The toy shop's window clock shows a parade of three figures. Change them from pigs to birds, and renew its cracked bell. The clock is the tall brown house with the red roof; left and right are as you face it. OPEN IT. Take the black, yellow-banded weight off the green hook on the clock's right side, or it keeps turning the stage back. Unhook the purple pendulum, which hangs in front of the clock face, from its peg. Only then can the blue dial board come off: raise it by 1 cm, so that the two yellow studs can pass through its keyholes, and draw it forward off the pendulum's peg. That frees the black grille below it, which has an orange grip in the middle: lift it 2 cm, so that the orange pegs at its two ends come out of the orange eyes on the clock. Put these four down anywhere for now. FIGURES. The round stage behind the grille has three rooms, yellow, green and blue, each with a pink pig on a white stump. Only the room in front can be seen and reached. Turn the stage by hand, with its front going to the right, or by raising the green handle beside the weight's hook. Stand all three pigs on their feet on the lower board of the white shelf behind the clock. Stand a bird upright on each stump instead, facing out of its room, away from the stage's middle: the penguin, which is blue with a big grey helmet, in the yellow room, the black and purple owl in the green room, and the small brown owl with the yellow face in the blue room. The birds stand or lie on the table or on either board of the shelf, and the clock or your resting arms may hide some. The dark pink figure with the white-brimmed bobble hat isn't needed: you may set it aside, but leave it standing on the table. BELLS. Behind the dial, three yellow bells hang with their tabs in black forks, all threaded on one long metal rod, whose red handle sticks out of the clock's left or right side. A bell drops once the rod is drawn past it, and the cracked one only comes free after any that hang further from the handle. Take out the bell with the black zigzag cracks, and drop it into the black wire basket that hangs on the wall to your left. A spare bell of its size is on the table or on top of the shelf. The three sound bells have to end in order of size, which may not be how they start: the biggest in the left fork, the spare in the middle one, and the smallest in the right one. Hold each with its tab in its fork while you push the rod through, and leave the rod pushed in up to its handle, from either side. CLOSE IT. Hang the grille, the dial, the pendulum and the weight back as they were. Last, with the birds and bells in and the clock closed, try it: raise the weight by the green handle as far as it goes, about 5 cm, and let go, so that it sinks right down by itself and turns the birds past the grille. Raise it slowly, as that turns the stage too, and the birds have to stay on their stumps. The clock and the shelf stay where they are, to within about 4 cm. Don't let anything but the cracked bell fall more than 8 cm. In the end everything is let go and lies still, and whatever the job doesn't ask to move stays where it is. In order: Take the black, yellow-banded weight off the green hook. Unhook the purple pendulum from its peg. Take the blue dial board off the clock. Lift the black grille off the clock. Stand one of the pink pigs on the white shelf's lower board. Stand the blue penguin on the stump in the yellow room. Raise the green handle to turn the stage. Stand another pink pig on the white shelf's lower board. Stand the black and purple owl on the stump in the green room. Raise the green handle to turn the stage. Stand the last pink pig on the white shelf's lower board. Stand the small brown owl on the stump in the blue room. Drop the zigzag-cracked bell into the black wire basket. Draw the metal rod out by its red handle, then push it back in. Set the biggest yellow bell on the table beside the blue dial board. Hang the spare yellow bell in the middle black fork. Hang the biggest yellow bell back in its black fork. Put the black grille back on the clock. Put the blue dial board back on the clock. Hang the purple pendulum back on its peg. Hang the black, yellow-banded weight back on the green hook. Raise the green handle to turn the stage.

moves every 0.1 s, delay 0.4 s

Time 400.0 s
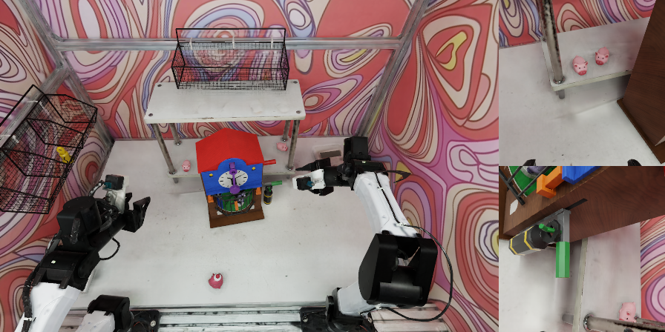C551 R539668373431558543487432572039 L424660349523541589597499475050

hold
hold
hold
hold
